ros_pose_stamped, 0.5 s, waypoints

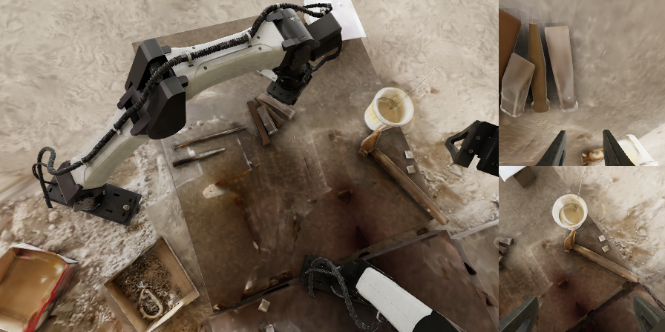R 271 -364 305, 46 0 -89, -1 -100 0, 93. L 392 -56 80, 15 -24 -96, 94 -27 22, 35. Camera 7 3 701, 27 -3 -96, 31 -94 11
right_pose: {position: {x: 0.2714, y: -0.3643, z: 0.3047}, orientation: {x: 0.971, y: -0.003, z: 0.238, w: 0.000}}
right_gripper: {position: 0.0931}
left_pose: {position: {x: 0.3921, y: -0.0559, z: 0.0803}, orientation: {x: 0.796, y: 0.588, z: -0.011, w: 0.143}}
left_gripper: {position: 0.0348}

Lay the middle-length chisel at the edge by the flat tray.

right_gripper: {position: 0.0940}
left_pose: {position: {x: 0.3827, y: -0.0613, z: 0.0782}, orientation: {x: 0.796, y: 0.590, z: -0.021, w: 0.136}}
left_gripper: {position: 0.0358}
